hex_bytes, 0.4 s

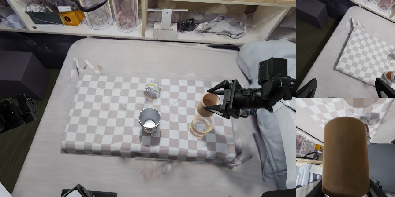R 201 557 271, -71 64 28, -30 8 -95, 60. L -349 459 193, -12 78 61, 93 -11 34, 94. Camera 816, 0 90 44, 100 0 0

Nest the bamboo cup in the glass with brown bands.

92E7F684283780786F966800800800800800800000
